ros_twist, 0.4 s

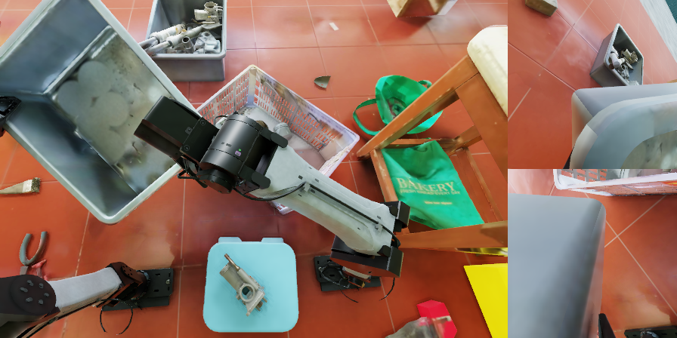R 264 108 290, 45 40 -80, -56 -58 -60, 15. L 382 468 329, 86 -15 -49, 26 -69 67, 16. Camera 57 0 709, 37 -6 -93, -7 -100 4

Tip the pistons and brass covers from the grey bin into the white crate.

right_twist: {linear: {x: -0.030, y: 0.062, z: -0.077}, angular: {x: 0.02, y: 0.39, z: 0.05}}
right_gripper: {position: 0.000}
left_twist: {linear: {x: -0.048, y: 0.069, z: -0.114}, angular: {x: 0.03, y: 0.39, z: 0.05}}
left_gripper: {position: 0.000}
